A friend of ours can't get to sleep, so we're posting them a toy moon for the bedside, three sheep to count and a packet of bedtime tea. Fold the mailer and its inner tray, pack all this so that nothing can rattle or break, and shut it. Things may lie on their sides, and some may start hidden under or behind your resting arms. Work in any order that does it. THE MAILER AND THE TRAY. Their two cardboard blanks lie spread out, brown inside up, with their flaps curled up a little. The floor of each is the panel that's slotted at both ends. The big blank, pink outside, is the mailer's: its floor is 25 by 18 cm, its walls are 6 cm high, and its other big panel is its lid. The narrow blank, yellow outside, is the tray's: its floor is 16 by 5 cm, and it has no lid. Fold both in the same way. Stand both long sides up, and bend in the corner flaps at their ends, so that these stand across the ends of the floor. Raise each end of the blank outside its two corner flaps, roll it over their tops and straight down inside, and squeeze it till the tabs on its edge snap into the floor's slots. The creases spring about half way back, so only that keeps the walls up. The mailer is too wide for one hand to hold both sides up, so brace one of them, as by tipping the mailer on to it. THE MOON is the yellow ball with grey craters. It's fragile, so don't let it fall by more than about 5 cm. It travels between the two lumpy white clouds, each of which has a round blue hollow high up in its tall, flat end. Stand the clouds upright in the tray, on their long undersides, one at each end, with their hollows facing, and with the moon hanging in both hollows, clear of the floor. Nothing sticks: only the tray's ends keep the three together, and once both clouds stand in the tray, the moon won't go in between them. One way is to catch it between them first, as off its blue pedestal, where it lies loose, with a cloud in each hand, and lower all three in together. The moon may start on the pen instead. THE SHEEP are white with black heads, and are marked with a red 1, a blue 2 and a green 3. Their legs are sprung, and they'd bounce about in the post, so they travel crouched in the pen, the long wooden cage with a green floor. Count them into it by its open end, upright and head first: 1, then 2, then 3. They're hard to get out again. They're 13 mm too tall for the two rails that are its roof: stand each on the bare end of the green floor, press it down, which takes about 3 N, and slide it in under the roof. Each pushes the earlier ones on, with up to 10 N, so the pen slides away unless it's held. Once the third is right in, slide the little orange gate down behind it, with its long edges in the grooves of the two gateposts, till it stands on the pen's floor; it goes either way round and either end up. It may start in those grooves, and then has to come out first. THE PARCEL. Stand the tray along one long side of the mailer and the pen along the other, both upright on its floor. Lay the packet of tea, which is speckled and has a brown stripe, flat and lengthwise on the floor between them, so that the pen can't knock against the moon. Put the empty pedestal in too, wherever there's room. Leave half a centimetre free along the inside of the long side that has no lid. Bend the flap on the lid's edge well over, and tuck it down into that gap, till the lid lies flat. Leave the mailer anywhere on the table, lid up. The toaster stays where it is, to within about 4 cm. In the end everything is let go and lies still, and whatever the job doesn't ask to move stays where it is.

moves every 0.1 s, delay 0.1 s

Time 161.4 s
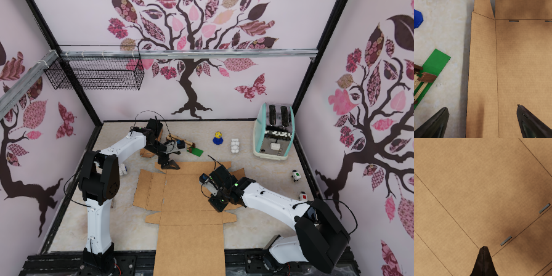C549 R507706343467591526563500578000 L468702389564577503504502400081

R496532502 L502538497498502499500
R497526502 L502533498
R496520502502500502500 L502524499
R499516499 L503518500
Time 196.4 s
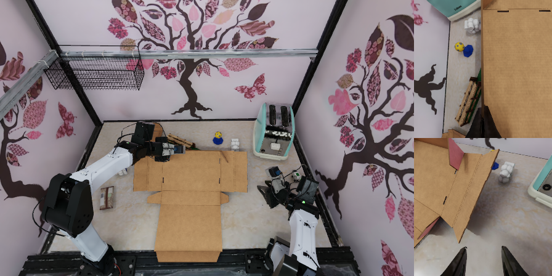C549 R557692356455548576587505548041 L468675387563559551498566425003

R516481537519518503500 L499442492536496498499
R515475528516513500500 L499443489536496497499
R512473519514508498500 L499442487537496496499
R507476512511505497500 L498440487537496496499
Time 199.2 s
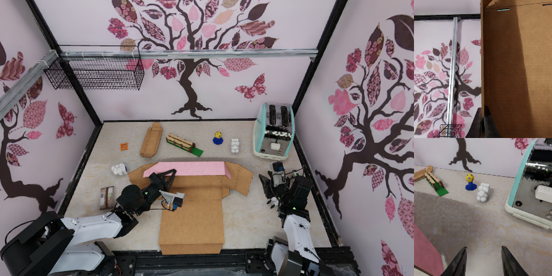C549 R560688364466535587593501536041 L470672357563499578499600502003

R500498501 L497501495498498498499
R500498501 L496501497498498498499
R500498501 L496501498498498498499
R500498501 L496501498498499498499
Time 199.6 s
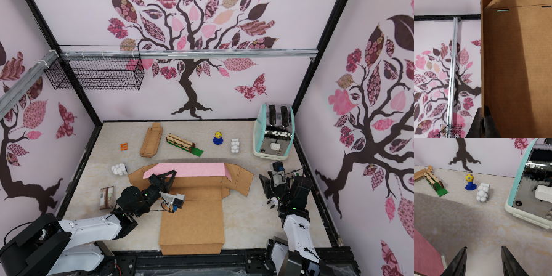C549 R560688364466535587593501536041 L470672356563500578499600502003

R500498501 L496501498498499498499
R500498500 L496501498498499498499
L496501498
L496501498
L496501498
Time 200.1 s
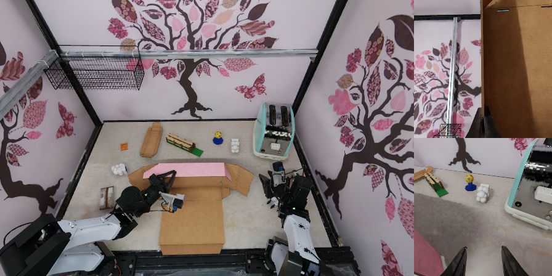C549 R560687364466535587593501536041 L470672356563500578499600501003

L496501498
L497501498
L497501498
L498501499
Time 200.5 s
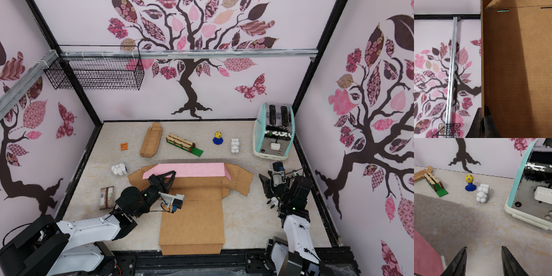C549 R560687364466535587593501536041 L470672356563500578499600500003

L498500499
L498500499
L498501499
L498501500
L498500500
L498500499
hold
L498500500
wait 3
R496499498 L499507496495500500499
R491499497 L499514492490501502499
R486499495 L500522492488501504499
R485503494 L501532493487501507499
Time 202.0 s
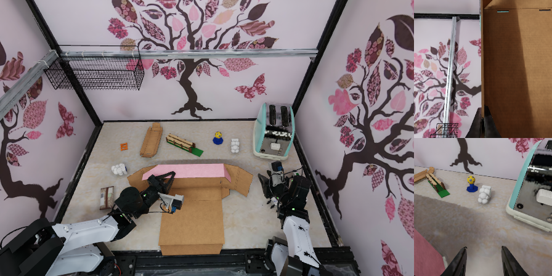C549 R557685364465533588593499538041 L469672354563503577500600496003

R480507490498502501500 L501534496488501508499
R475509488497503502500 L501532496490501508499
R476508480497503502500 L501531496490501508499
R482508475497505502500 L501531496490501508499
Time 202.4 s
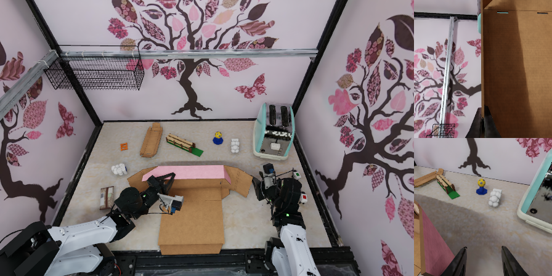C549 R548684359462532587591498540041 L469673354563504578500600495003

R484510471496506502500 L502531496490502508499
R482512471495505502500 L502531496490502508499
R482515477493506502500 L502531496490502508499
R484518484491507501500 L502531496490502508499
